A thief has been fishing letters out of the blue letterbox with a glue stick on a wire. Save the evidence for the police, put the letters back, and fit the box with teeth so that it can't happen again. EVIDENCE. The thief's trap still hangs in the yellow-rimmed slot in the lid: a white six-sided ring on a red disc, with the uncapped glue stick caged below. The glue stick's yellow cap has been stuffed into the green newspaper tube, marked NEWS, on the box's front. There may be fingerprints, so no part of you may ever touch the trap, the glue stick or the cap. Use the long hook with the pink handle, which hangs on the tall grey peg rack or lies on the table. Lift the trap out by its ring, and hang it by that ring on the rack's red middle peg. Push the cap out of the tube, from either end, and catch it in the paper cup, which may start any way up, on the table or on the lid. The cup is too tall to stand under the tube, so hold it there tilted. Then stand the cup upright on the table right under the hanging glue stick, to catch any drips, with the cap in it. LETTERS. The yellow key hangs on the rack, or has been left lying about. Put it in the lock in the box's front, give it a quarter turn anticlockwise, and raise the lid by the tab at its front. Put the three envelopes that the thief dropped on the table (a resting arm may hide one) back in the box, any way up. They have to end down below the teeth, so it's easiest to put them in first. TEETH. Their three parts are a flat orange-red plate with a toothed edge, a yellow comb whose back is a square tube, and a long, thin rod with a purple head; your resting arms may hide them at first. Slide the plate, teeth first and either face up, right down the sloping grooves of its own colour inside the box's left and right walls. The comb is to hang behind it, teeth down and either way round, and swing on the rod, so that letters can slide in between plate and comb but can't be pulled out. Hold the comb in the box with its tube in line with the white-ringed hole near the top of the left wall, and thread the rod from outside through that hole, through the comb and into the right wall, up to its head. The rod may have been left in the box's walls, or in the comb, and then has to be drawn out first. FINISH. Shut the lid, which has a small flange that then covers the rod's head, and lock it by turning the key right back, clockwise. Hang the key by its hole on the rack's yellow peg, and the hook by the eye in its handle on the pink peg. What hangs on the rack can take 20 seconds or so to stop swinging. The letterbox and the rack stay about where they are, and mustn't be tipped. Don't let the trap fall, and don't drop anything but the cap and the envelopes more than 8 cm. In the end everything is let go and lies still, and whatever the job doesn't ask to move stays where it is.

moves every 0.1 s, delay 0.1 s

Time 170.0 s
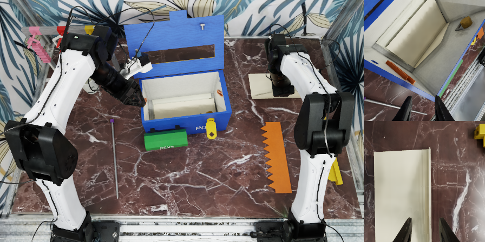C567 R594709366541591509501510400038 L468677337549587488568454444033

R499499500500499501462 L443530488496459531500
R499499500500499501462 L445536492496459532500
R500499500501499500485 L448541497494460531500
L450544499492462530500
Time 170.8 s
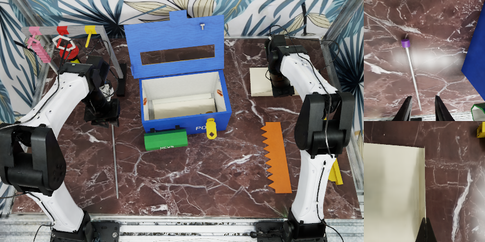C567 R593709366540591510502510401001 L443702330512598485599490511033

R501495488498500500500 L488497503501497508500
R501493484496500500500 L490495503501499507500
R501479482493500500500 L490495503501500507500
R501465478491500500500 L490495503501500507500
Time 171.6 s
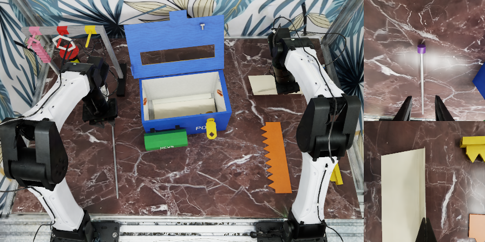C567 R593695366540591511502511401001 L439703331504599485599498516033

R501480490 L500498498
R501489491 L501498499
R500489495 L501498500
R500489497 L501498500
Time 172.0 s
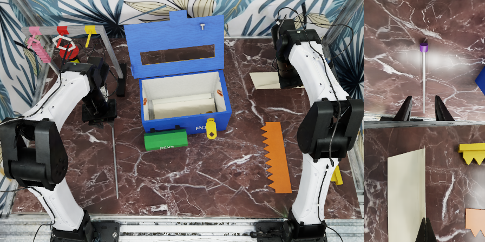C567 R593692364540591509502509400001 L438703331504599484599499516033

R500489498 L501498501
R500489500 L501498501
R500490502503500500500 L501498501
R500492503 L501498501
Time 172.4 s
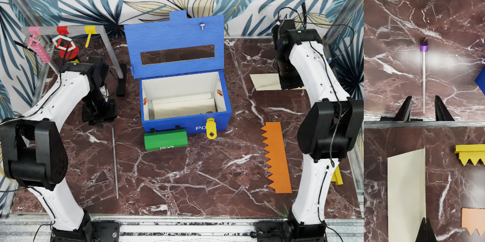C567 R593691363540591508502508400001 L438703331504599484599499516033

R500496502 L501498500
hold
hold
hold
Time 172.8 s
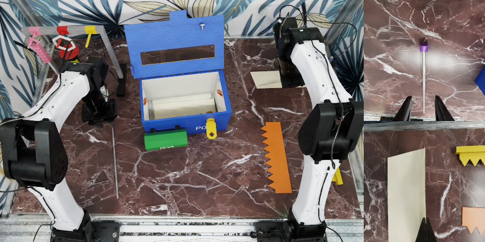C567 R593689363540591510502510400001 L438703331504599484599499516033

hold
hold
hold
hold
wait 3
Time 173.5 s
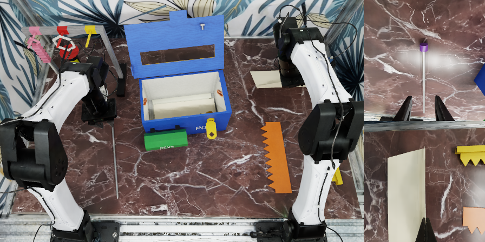C567 R593689364540591510502510401001 L438703331504599485599499516033

hold
hold
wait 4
R496491492493487497500
R492481485486474494500
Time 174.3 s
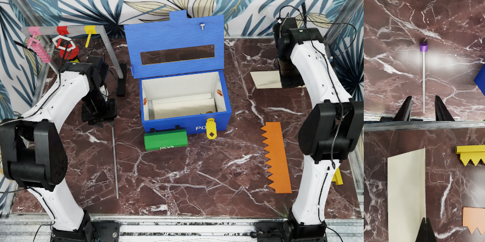C567 R593690363540591510503510400001 L438703331504599485599499516033

R488468477481461492500
R483459473479453490500
R480455473479450489500
R480457473479449488500
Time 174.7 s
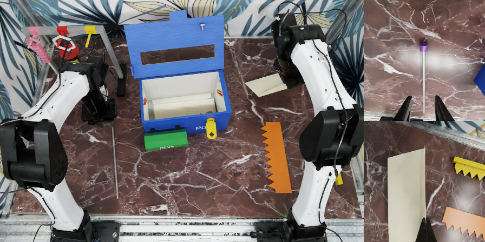C567 R589680359541590512535497406001 L438703331504599485599499516033

R480461474479449487500
R479462477480449487500
R477462479482448487500
R474460482484448488500
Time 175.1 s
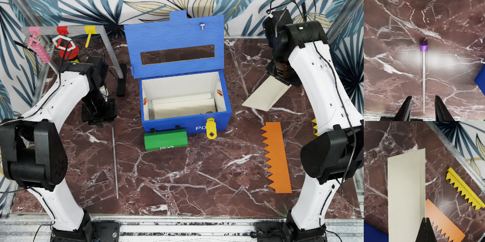C567 R581667352542589518573478436001 L438703331504599485599499516033

R471459486487448488500
R467460489489448489500
R462464493491448489500
R458468495493447490500
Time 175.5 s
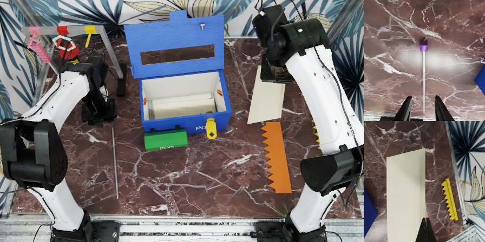C567 R570654347538587530592466481001 L438703331504599485599499516033

R451472499495447491500
R446475501496447493500
R439477504498446495500
R435482506499445496500
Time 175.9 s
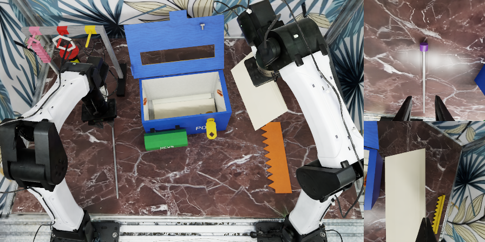C567 R556644346526586544586458529001 L438703331504599485599499516033

R430490508500445496500
R425495512501444498500
R420500515503444499500
R417504517505444500500
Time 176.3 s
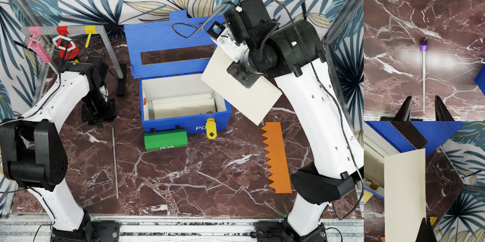C567 R538637345504584554560455567001 L438703331504599485599499516033

R415507516507443502500
R413505516509443504500
R414506517512446506500
R416508517513449508500
